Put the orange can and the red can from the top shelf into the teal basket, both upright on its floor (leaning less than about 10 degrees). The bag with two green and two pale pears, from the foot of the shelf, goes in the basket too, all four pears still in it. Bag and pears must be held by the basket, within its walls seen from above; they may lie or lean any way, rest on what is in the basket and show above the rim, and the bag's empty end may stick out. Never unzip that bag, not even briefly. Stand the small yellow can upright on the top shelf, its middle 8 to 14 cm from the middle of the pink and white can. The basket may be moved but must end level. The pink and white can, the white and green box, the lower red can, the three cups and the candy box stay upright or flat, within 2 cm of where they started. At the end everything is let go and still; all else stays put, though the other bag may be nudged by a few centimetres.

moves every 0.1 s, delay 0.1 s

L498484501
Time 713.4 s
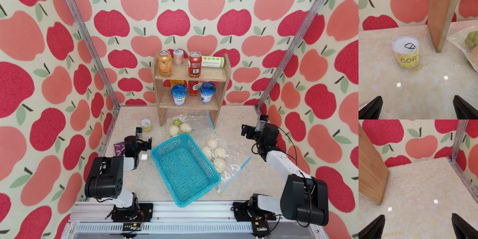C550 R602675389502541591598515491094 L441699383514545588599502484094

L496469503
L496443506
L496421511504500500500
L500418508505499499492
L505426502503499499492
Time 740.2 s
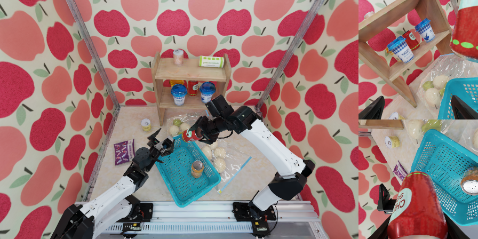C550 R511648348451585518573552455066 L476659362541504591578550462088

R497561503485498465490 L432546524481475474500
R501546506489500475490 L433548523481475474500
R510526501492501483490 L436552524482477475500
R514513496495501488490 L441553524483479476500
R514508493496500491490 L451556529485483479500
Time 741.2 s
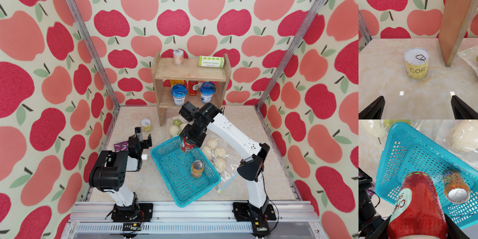C550 R508663350477597506585523452066 L439700390501533595600500499088

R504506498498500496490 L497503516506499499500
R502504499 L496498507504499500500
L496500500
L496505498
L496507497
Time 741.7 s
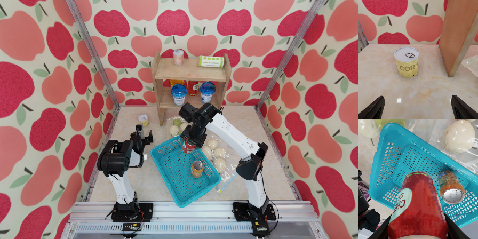C550 R509665350480598504585520452066 L439699395501525597600499499088

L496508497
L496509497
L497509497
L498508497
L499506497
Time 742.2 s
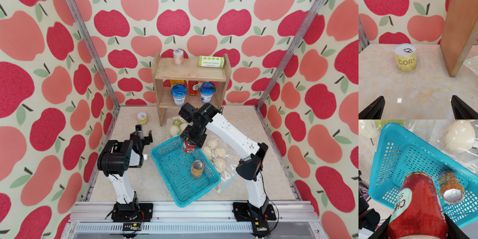C550 R509665350480598504585520452066 L438699395500526597600499500088

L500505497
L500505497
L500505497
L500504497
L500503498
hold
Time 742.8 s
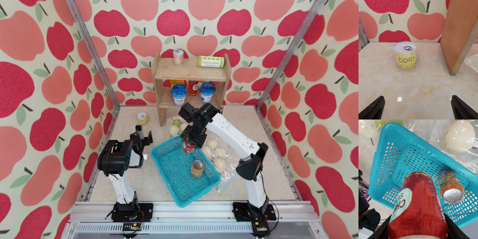C550 R509665350480598504585520452066 L438700395500527596600499500088

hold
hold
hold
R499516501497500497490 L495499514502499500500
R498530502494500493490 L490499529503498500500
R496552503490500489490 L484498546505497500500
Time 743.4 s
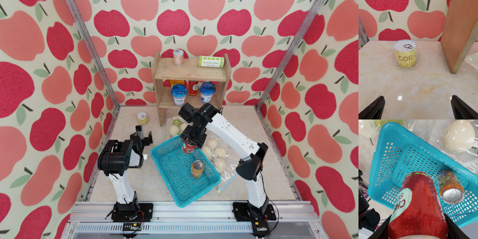C550 R509666350481598503586518452066 L437702396500528596600499501088

R495566504488500486490 L482493555507496501500
R497566502491500489490 L482493555508497501500
R499558500495500493490 L483495554507497501500
R501539500 L487503551506498500500
R498525503 L491507548505499500500
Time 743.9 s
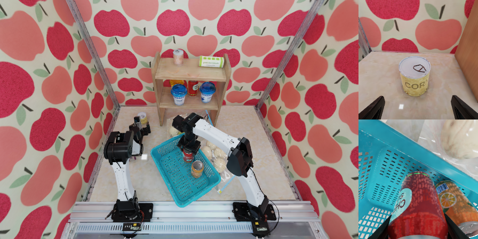C550 R509692350497599490587498451066 L430702417495520598600499506088

R497516505503500503490 L495511544504500500500
R498514503502500502490 L497512541504500500500
R500508502 L497508536
R500507502 L497505532
R500507502501500500517 L498501520501500500495
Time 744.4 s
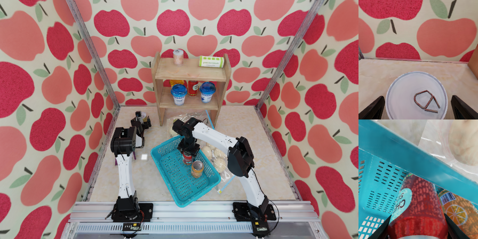C550 R508697350495599491587499451066 L428707433494516599600499506088

R501507502501500500517 L499499512501500500495
R501507501500500500513 L499500505
R504505499 L499500504
R505502498 L499499504
R504501498 L499499504
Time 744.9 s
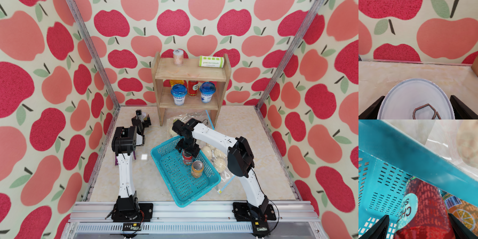C550 R507699351494599492587502451082 L428707436494516599600499506084

R504501498 L499499504501500500494
R503501498 L500499503500500500494
R503500498
R503500499
R502499499
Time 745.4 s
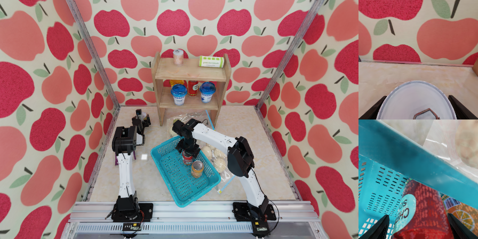C550 R507699351494599492587501452082 L428707437494516599600499506079

hold
R500483500 L500498500501500500471
R498466501 L500498500501500500471
R501447504503499502500 L500498500501500500484
R508440504505498502500 L500498500501500500485
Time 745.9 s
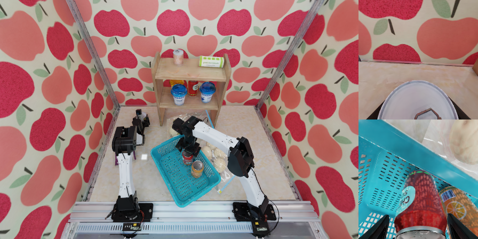C550 R507692351493599493587503452082 L428707437494516599600499506066

R536453503508491501500 L501485495501500500485
R559461504514485502500 L501471491
R577467508520481506500 L503457482
R575466517528477512500 L506442475
R567469524533473515500 L513427464504502500490
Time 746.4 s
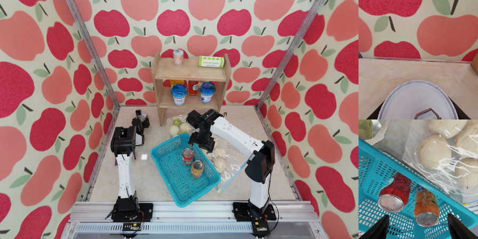C550 R527677350491600501592509463082 L428706433494521598600499506066

R561474528534471515500 L521416455508503500490
R559477531535469515500 L527416446508504500490
R558478531535468516500 L531421443508505500490
R552483540537467520478 L532427442507505500490
R546487548539466523478 L529432441506503500490
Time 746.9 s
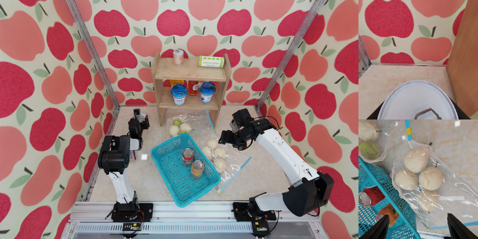C550 R561671356471591529594532491077 L436683414499520598600499502066

R522501563537470528489 L529432445505503500490
R500512573535474532500 L530432448504503500490
R479519578530480534500 L531430456504503500490
R473518578527486534500 L532433462502503499490
R477504567525492529500 L532432474501502499490
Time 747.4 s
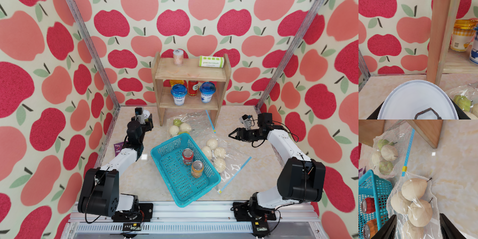C550 R571683376437567540577561519060 L450656394506513599600500494066

R482494556523495524500 L532425484503502499490
R487484537519496517500 L531419493505502499490
R491480524515497511500 L530418498506502498490
R494482514511497507500 L529417502506501498490
R495486508507497505500 L531422506505502498490
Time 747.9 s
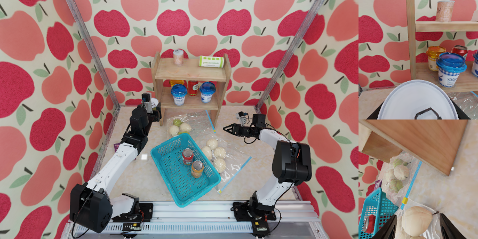C550 R567686391425546547563571531060 L465627392514509599599500486066

R495490506506497504500 L532427508504502499490
R496491505505497504500 L532429508504503499490
R497493505504498503500 L529434517504502499490
R498496504503499502500 L525440526504502500490
R499498503 L516460530
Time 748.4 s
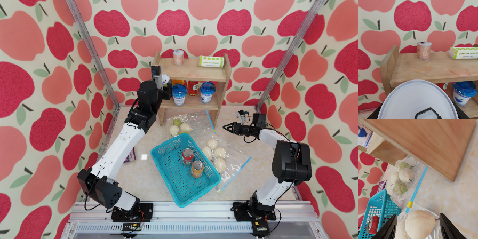C550 R566683393422541548559572535060 L481598400520502598598499480066

R500499502 L510479528
L503493514
L498492503
L496486494503500499490
L496477490506500498490
